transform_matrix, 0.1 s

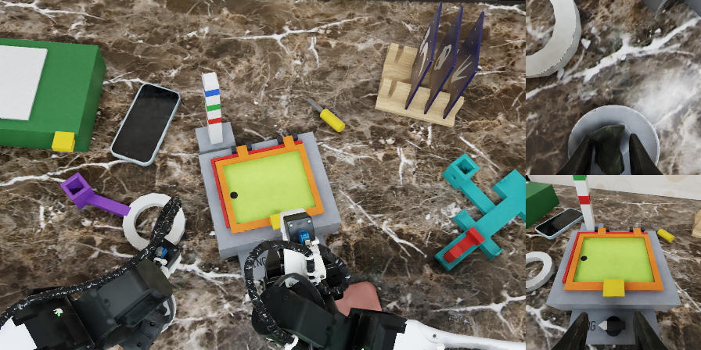R 218 -54 103, 84 21 -50, 24 -97 0, 43. L 144 147 22, 32 -21 -93, -56 -83 -1, 34. Camera -3 7 850, 40 -3 -92, 0 -100 4
right matrix: 0.483 0.241 0.842 0.218 0.120 -0.971 0.209 -0.054 0.867 0.000 -0.497 0.103; gripper: 0.043
left matrix: 0.768 -0.556 0.318 0.144 -0.517 -0.831 -0.205 0.147 0.378 -0.007 -0.926 0.022; gripper: 0.034

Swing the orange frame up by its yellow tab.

right matrix: 0.483 0.242 0.841 0.224 0.123 -0.970 0.209 -0.053 0.867 0.002 -0.498 0.100; gripper: 0.044
left matrix: 0.767 -0.561 0.312 0.144 -0.523 -0.828 -0.204 0.148 0.373 -0.007 -0.928 0.028
